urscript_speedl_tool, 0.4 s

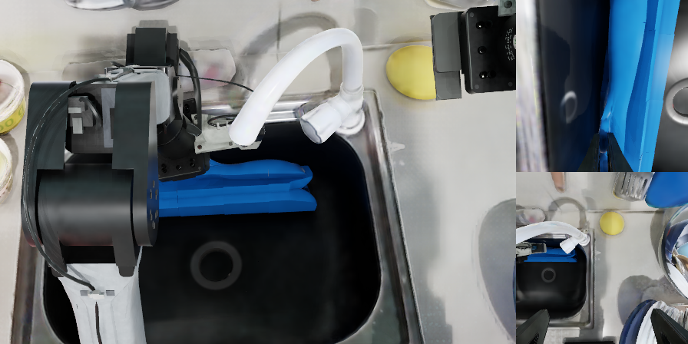R 208 511 369, -3 88 48, 100 -1 8, 92. L -86 870 461, 23 96 18, 12 16 -98, 9. Camera 971, 0 89 45, 100 0 0

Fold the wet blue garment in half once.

speedl(in_tool([0.000, 0.000, 0.000, 0.00, 0.00, 0.00]), a=5) # right
rq_move(0) # right
speedl(in_tool([-0.007, 0.031, 0.015, -0.01, 0.00, 0.00]), a=5) # left
rq_move(255) # left
